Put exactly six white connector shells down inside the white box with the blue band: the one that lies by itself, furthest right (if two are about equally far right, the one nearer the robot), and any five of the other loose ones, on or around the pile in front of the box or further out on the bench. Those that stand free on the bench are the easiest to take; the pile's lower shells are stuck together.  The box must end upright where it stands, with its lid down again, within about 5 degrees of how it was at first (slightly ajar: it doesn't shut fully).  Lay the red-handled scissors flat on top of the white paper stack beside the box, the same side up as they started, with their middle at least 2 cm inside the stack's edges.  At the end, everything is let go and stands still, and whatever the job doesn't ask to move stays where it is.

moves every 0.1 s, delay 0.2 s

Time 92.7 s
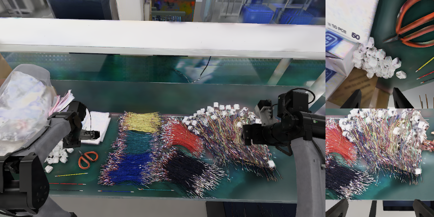C547 R588632337501588548600501498092 L397675356455587521524535409047

L499496473520487484500
L499498475517489486500
L495498476518489486500
L492501478519489484500
L492502481517490486500
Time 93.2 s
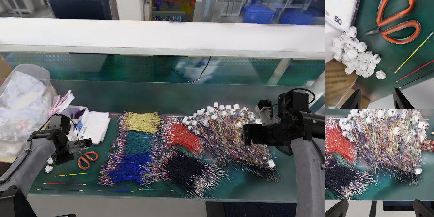C547 R588632337501588548600501498092 L395676341466590526542540419047

L487503486518491486500
L482505491520493486500
L483505493517494488500
L481505498518496489500
L478504504520497488500
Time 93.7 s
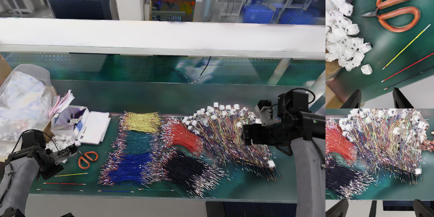C547 R588632337501588548600501498092 L386680329476592532565539435047

L479504505519497490500
L478507506518498490500
L481508508517499491500
L480508507517498492500
L486504508514500495500
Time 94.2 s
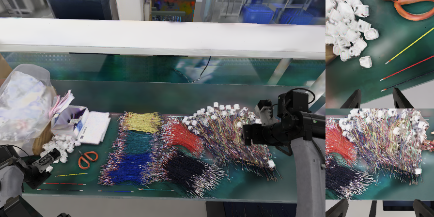C547 R588632337501588548600501498092 L376684325486590542578536449047

L492504512514501496500
L495505515513501497500
L495505514512499497500
L496505513511499497500
L496504511510498498500
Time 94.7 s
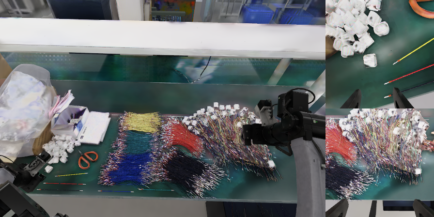C547 R588632337501588548600501498092 L370688325493587549584532456047

L496503510510497498500
L497503509510497497500
L497503509510496497500
L498502508509497497500
L500500508508498498500
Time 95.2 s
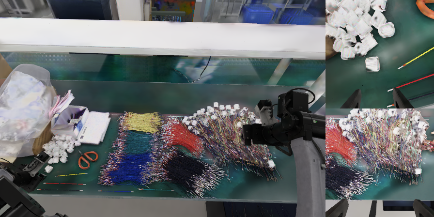C547 R588632337501588548600501498092 L368692327495585553586531459047

L500498507507498499500
L501496506506498500500
L501496505506498500500
L502497505506499500500
L502497505506499500500
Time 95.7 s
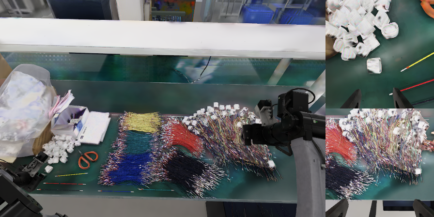C547 R588632337501588548600501498092 L367693327496583555587530460047

L501496504505499500500
L500494503504499501500
L499494502503499501500
L499495501
L499497500
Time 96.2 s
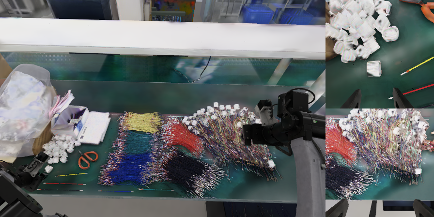C547 R588632337501588548600501498092 L368693328496581558588531463047

hold
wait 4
L500508506
L500516512
L500523517
L500529519
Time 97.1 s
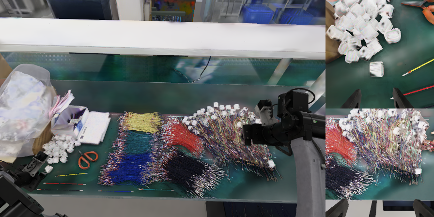C547 R588632337501588548600501498092 L367692329495580560587533464047

L498526516
L495520512
L494513507498499502495
L496510504497499502495
L499510502497500501494
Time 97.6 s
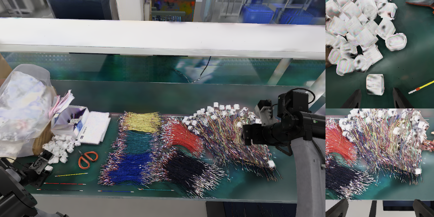C547 R588632337501588548600501498092 L367698335496579561588532464047

L500510501496500500494
L500510500496500500494
L500511499496500500494
L500508499497500500494
L499504500498500501494
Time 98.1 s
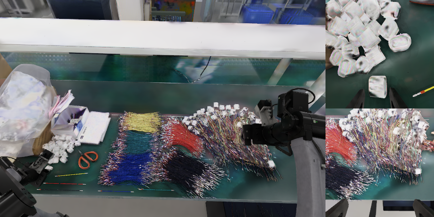C547 R588632337501588548600501498092 L367699335496579561588532464036

L499502500499500501494
L500501500500500500494
L500501500500500499494
L501501499500500499494
L501501499500500499494
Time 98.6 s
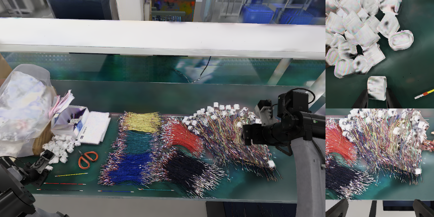C547 R588632337501588548600501498092 L366701335495580559587533464027

L501501499499500499495
L501501499499500499507
L502488490
L502474480
L511460484497503503500
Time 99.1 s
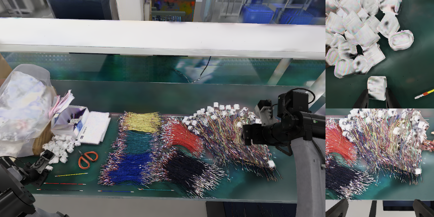C547 R588632337501588548600501498092 L366701335495580559587533464026

L517448492496506508500
L522453510493511515500
L525466520489514518500
L525478522486513519500
L519481522485510521500
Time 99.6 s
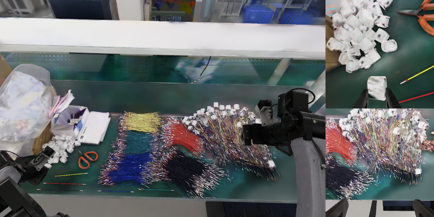C547 R588632337501588548600501498092 L373689335493583556583536457026

L514478523486508523500
L512477524487507523500
L511480524487507523500
L511482522486507523500
L511481523486507523500
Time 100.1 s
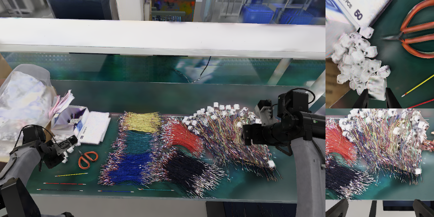C547 R588632337501588548600501498092 L386683347484589543561544433026

L511479524487507524500
L510478524487507524500
L509479524487508524500
L506479525486508524500
L504479526486509525500
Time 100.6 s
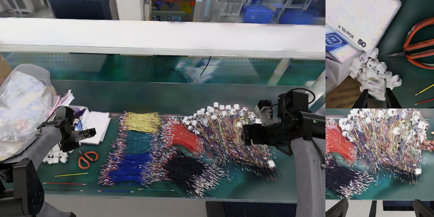C547 R588632337501588548600501498092 L396680361468589533537543418026

L501479528485511525500
L499479528484512526500
L493480529484513526500
L490481529483514526500
L485481529482514526500
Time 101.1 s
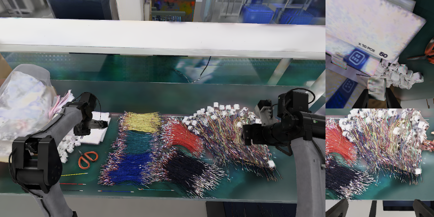C547 R588632337501588548600501498092 L402676377451583526515538409026

L483481530481514527500
L480484530481515527500
L479487528480516527500
L472494523483511522500
L466500521487507517500
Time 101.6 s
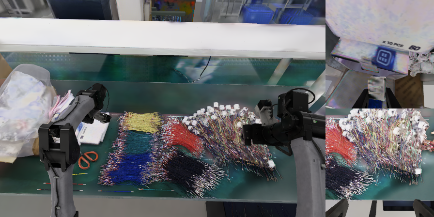C547 R588632337501588548600501498092 L400674394435573523493524403026

L471499512490504513500
L464503508492501510500
L461506509495499509500
L466504509497499508500
L465509509498500504500
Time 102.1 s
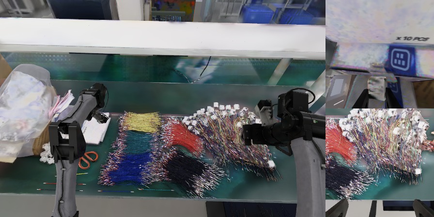C547 R588632337501588548600501498092 L392679402429567520483511402026

L465512508498501501500
L469510509
L474511509499503496500
L481514509498503494500
L486514509498504492500
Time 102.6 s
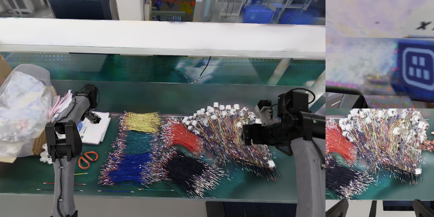C547 R588632337501588548600501498092 L380684405428567518485511402026

L487509509499503493500
L490505506499503493500
L492506505499503493500
L493507502498502493500
L493507501498502493500
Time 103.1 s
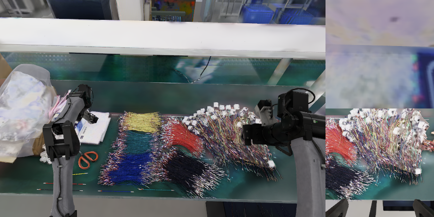C547 R588632337501588548600501498092 L376690408435574520485513402026

L493507500497502493500
L494507498496502494500
L495505497496502496500
L496503495496502498500
L496500495496502500500
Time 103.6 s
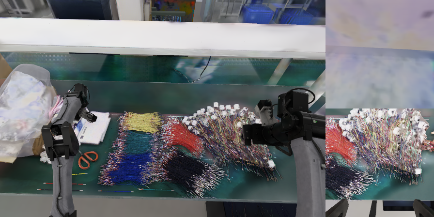C547 R588632337501588548600501498092 L375692410442579522486516402026

L496499495496502500500
L496499495496502500500
L496499495496502500500
L496499495497501501500
L496498497
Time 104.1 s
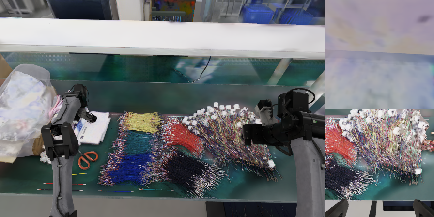C547 R588632337501588548600501498092 L375693409444580521485515402026

L497498499
L498498499
L499498500
hold
hold
